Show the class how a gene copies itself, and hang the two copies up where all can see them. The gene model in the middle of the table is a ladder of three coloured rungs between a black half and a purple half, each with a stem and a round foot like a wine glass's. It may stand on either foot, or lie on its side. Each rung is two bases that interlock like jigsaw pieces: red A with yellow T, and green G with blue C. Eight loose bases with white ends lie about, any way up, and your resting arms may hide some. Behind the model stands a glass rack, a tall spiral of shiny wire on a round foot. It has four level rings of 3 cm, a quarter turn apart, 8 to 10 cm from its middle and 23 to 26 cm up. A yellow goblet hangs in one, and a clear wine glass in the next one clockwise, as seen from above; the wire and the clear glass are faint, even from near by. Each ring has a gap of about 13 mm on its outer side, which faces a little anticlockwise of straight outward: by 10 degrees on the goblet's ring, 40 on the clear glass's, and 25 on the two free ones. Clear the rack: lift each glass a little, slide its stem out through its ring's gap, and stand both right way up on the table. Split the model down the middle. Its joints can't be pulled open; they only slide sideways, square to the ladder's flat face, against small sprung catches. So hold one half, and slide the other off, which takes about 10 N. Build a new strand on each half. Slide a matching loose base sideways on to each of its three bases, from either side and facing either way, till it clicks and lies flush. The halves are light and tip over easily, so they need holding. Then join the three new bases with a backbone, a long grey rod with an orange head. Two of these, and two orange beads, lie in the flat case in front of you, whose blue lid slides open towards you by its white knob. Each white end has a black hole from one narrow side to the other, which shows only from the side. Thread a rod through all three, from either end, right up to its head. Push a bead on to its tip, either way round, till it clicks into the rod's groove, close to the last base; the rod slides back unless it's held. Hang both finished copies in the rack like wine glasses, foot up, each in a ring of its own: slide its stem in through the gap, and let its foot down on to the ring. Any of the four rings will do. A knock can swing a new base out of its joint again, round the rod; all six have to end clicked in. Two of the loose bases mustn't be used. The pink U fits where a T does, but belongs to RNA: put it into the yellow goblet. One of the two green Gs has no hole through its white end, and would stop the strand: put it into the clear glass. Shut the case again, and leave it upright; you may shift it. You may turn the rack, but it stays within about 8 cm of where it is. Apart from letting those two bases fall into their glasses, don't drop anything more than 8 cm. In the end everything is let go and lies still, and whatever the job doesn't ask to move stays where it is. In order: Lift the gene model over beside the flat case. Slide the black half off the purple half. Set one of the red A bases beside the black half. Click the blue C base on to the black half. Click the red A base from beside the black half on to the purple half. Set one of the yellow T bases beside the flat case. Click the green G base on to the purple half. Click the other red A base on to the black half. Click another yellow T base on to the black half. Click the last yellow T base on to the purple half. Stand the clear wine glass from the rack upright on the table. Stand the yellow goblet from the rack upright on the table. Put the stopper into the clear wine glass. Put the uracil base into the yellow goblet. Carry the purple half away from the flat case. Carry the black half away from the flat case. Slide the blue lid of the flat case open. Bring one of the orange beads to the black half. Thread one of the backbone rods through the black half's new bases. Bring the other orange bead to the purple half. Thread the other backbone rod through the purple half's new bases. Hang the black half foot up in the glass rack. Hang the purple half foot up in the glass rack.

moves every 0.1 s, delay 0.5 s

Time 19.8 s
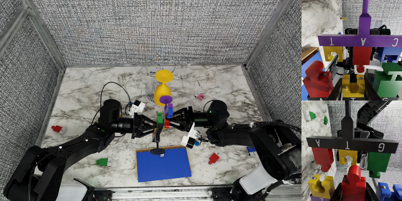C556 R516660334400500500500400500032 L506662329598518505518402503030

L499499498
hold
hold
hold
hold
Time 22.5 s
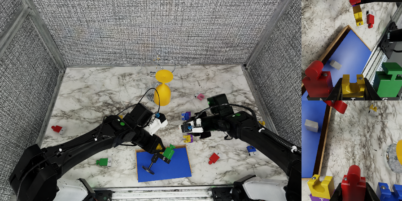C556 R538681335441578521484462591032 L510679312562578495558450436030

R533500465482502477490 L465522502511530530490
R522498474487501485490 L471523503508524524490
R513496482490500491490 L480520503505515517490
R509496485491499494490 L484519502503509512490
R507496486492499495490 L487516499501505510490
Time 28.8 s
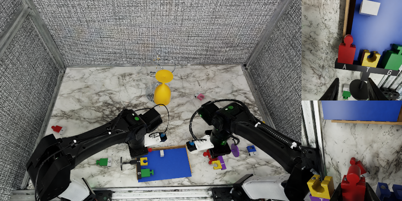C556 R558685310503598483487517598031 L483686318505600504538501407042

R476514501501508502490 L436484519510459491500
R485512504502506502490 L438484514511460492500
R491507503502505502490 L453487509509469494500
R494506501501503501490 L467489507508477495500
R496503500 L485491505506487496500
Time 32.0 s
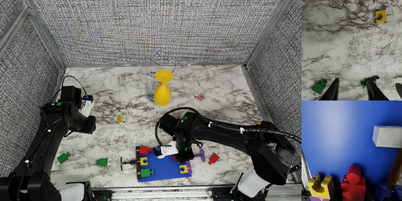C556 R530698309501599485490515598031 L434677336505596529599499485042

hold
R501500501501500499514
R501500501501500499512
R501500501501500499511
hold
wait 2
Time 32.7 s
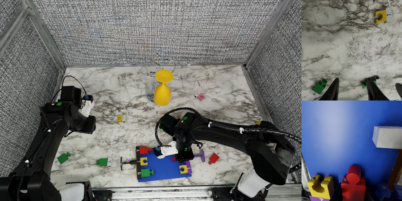C556 R530698309501599485490515598031 L434677336505596529599499485042

R500498500
R500497500
R499490500
R499483501
R499476503
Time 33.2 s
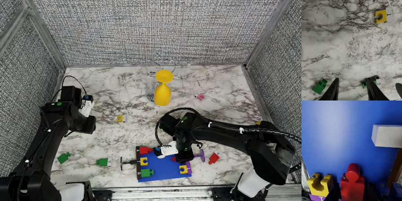C556 R531698309502599485490515598042 L434677336505596529599499485042

R498471504
R500470504
R502469503
R499472503501508499500
R496475503502516498500
R491480504504530497500
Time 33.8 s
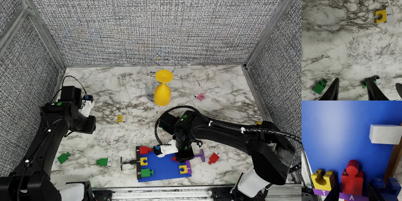C556 R530695310503599485490515598042 L434677336505596529599499485042

R487486505505541496500
R482491504505549495500
R479493504505554495500
R478495505505557495500
R478495505505558496500
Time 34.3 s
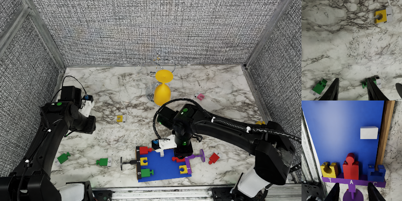C556 R529687312503599486499514599042 L434677336505596529599499485042

R478495506506559497500
R477495506506559498500
R477497505506558499500
R476498505506556500500
R481507506506545501500
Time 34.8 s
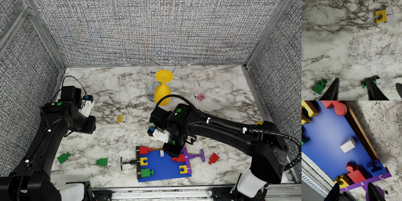C556 R522685312503600490553507584042 L434677336505596529599499485042

R483514508506535502500
R488517508505523502500
R493519507504513501500
R495513506503507501500
R495507507503503501500
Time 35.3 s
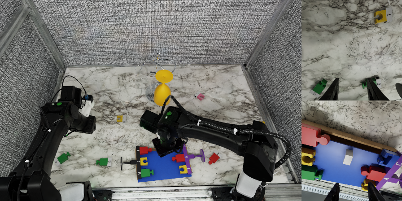C556 R515685312503600494594500534042 L434677336505596529599499485042

R495502506503502502500
R496502505503501501500
R497502505503501501500
R498502505
R499502504
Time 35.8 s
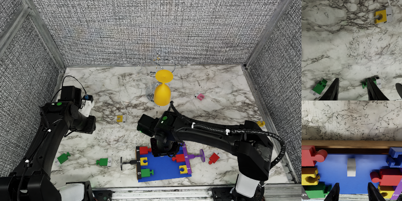C556 R513690312501600496599499511042 L434677336505596529599499485042

R499501503
hold
hold
hold
hold
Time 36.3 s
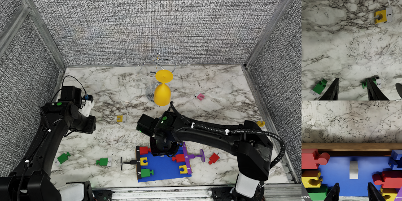C556 R512691313500600498600500509042 L434677336505596529599499485042

hold
R501506499
R502511499
R502513499
R500512500
R497509502
R497509502
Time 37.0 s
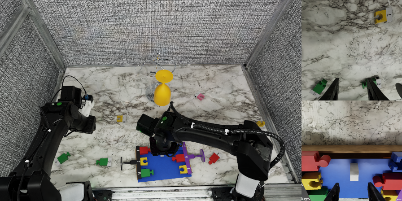C556 R512691314500600499600500509042 L434677336505596529599499485042

R497506501
R498506501
R498506501
R499506501
R499504500
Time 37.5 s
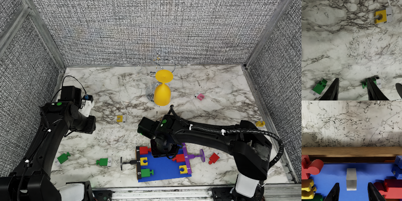C556 R513696314501600498600499509042 L434677336505596529599499485042

hold
hold
hold
hold
R500500500500499500460
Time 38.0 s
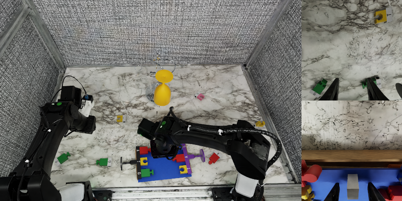C556 R513698314501600498600500509042 L434677336505596529599499485042

R500500500500499500460
R500500500500499500477
R500500500500499500486
R500500500500499500486
R500500500500499500486
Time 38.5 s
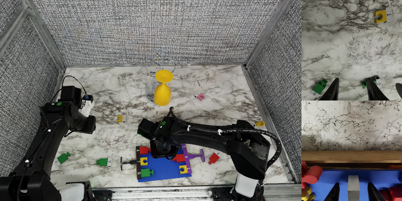C556 R512698314500600499600500509022 L434677336505596529599499485042

R500500501
R500500503
R500500507
R499500510
R499500510
R498500511
R498500513
R498500513
R498500512
R498500511
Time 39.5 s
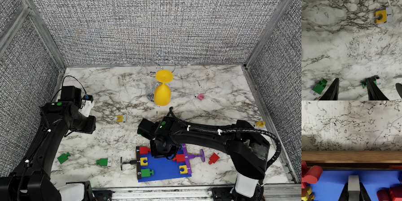C556 R512698314500600499600500510014 L434677336505596529599499485042

R498500509
R498500507
R498500506
R498500505
R498500505
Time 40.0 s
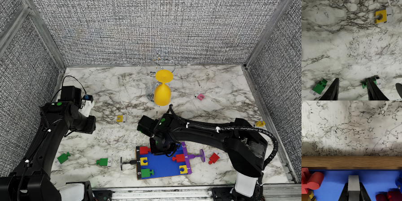C556 R512698317500600499600500510014 L434677336505596529599499485042

R498500505
R498500505
R499500504
R499500503
R500500503
R499500503
R499500502500500500526 L500500500500500500511
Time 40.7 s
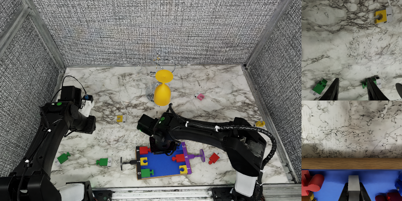C556 R512698318501600498599499510014 L434677336505596529599499485042

R500500502500500500526 L501500500500500500511
R499499502500501501522 L500500500500500500507
R498495500
R498496498
R499496498
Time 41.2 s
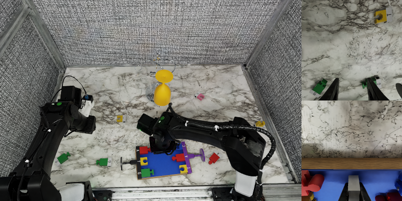C556 R512699318501600498599499511017 L434677336505596529599499485047

R499496498
R499493499 L495503503500494501500
R500491499 L490505506500489501500
R500483499 L476510513501476503500
R501476499 L465514520503465504500
R503466499 L456517523505456505500
R505459498500501499500 L451518523507451506500
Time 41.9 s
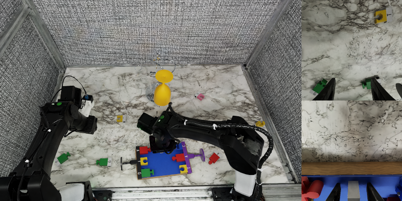C556 R512700319501600498599499510039 L434677336505596529599499485053

R519465506502504495500 L448519520509448506500
R533474514503508491500 L447519517510447507500
R555491526506514484500 L446520513511447507500
R568502535508518479500 L446519510512447508500
R576506537510520476500 L446520506514449509500
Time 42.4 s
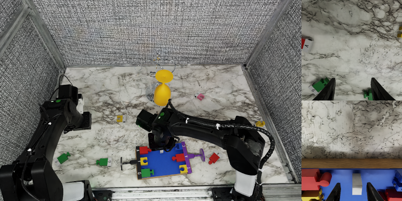C556 R510692321499600499599501510039 L422682341489596528597504524053

R582508534510520474500 L448520503514451509500
R586507529510520473500 L455523502512461508500
R588505526510520472500 L462525503510471507500
R589501520509519471500 L474522502507483505500
R590498516508518470500 L482518502504490504500
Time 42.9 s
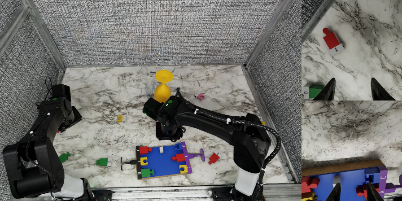C556 R522687330510599505599490497039 L404688346467592523568506573053

R590497512508518471500 L489511501503495503500
R590497509508519471500 L494507500502497503500
R587502511513523478500 L497506497500497502500
R583507515518527484500 L498506495499498502500
R580513518525531490500 L498506494499498502500
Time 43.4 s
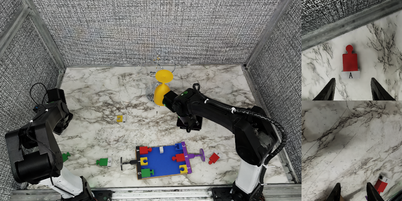C556 R552690344540591509588465468039 L390697347454587517535501594053

R577515521530533494500 L498506494
R576514517534534494500 L499505495
R576512514535534494500 L499502497
R574507507535533492500
R573503504535532491500
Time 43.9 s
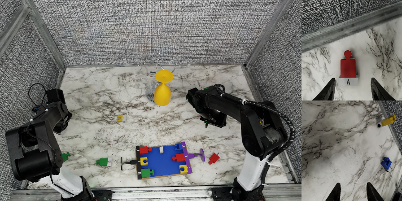C556 R589693350563577502559453435039 L388698349452586518532498595053

R557499501529525491500
R543496501523520492500
R524494502515511493500
R511494502510506494500
R505495499505503495500
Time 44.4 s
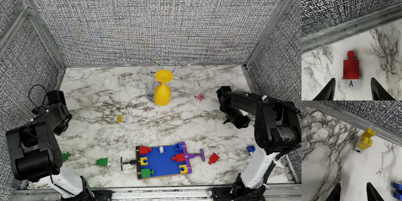C556 R620700351567574498520480404039 L388699347450585517531499595053

R504496497503503496500
R503496496502502496500
R503496495502502496500
R502496495501502497500
R502496497
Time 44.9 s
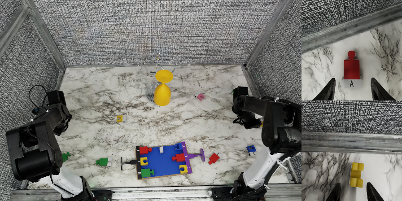C556 R630700352570572500504497400039 L388699347450585517531499595053

R501498499
hold
hold
hold
L497507501
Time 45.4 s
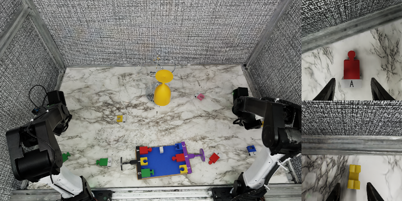C556 R631700351572570500501499400039 L388699347450585517531499595053

L494512501
L492515502
L491513503
L492508506
L493506507
L495505506
L495506505
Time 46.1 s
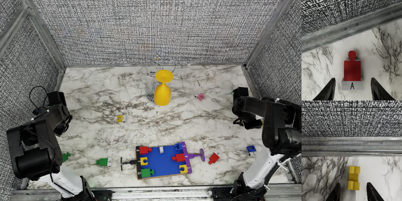C556 R631699351572569500501500400039 L387701347450585515530501595053

L495506505
L496506505
L497504504
L499501504
L499500504
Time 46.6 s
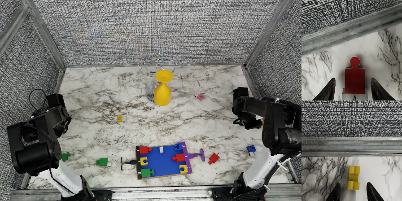C556 R631699351572569500501500400039 L384705347450585515530501595053

L500500503
L500500503
L500500503
hold
hold
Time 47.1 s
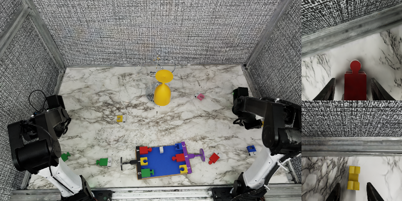C556 R631699351572569500501500400039 L383707347449585515530501595053

hold
hold
L499499500500500500460
L499499500500500500460
L499499500500500500464
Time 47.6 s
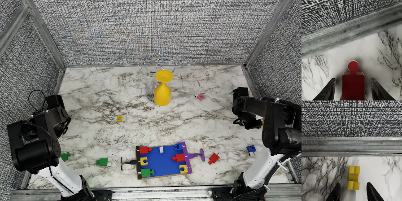C556 R631699351572569500501500400039 L384707348450585517531500595053

L500499500500500500465
L500499500500500500465
L501496499499500500470
L501491499499500500470
L506482501499503500470
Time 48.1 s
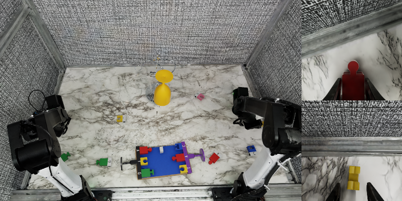C556 R631699351572569500501500400039 L383707348450585517531499595035

L512474504499506499490
L532473511500517499490
L549473519501527499490
L568480521501537499490
L576489515500541498490
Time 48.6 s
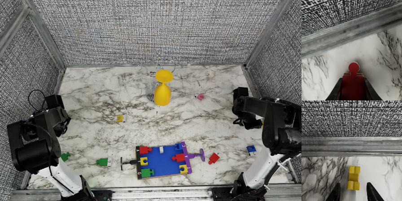C556 R631699351572569500501500400039 L384707348451586516531500595030

L579495507499543498490
L579494506500545498490
L580492503503546499490
L580491500504547499490
L580491492505547499490
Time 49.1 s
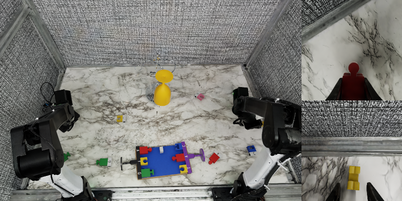C556 R631699351572569500501500400039 L399701353459587527556501583030

L579491489505548499490
L577492482506548498490
L576492477507549498490
L569494473507546498490
L565495472508544497490
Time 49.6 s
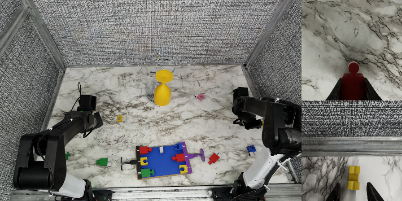C556 R631699351572569500501500400039 L434702352485589543595501532030

L548501480507533497490
L534507488507524496490
L520508498506513496490
L513508503506507496490
L511504506505504497490
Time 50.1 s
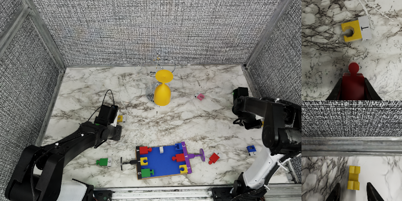C556 R631699351572569500501500400039 L459702342511589545597500477030

L509502505504503497490
L507501501502503498490
L506501499502502498490
L505501498
L505501498
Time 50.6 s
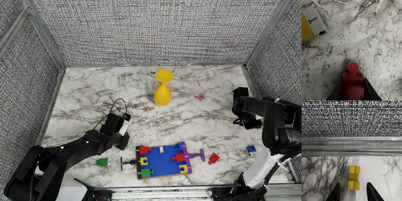C556 R631699351572569500501500400039 L468707337523587545589500455030

L504501497
L504501497
L502502497
L501502496
L501502496
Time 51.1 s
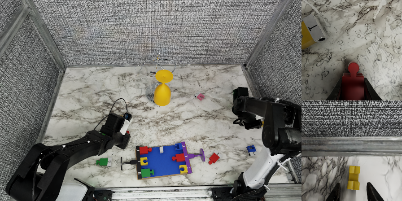C556 R631699351572569500501500400039 L469707339524585546589500454030

L501502496
R500500500500500500514 L501502496498501500525
R500500500500500500514 L500502496498501500525
R500500500500499500508 L500502496498501500522
hold
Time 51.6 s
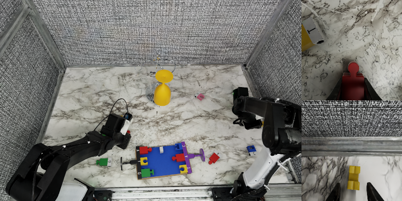C556 R631699351572569500501500400039 L470707339525584547588500453030

hold
hold
R500500496496497502500 L500497500
R500500494492494504500 L500496500
R500499486484487510500 L498490496
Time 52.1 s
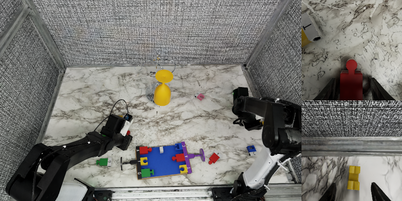C556 R631699351572569500501500400052 L470708338525585546588499453053

R500498480477480514500 L496484494
R500497473471473518500 L495478492
R497499469468468521500 L495474493
R491501467468463523500 L494473493
R487502466469460524500 L494472494
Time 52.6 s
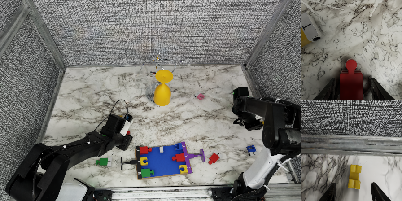C556 R631699351571571501505496400052 L470708337525585546588500452053

R484500466471458525500 L497476500493499504500
R482499468474456526500 L500481505486499509500
R479497468478454526500 L503490512474499515500
R476496469481453527500 L502502512465499521500
R473494470485452527500 L498507505467499520500
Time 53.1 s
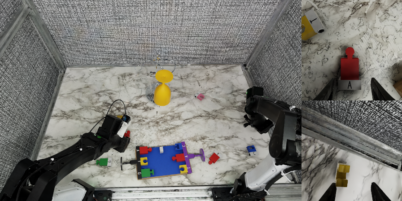C556 R632697344555584498539472412052 L468702333525586544588499452053

R471493471488451527500 L494507496473499518500
R469494473492452526500 L489502486483499512500
R468495475496453525500 L490498487490499508500
R472506480498463520500 L491497492495499506500
R477516486499472516500 L493496497498499504500
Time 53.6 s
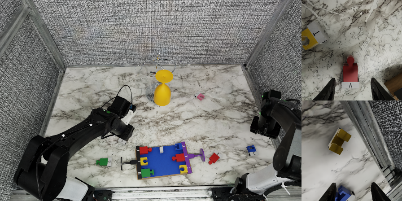C556 R628694333532595496583470452052 L471697340515596522588498452053

R483520492499482511500 L496496501500499503500
R490519498500490508500 L496497502
R495512502501495505500 L497497502
R497508503501498504500 L498498502
R497506502501499504500
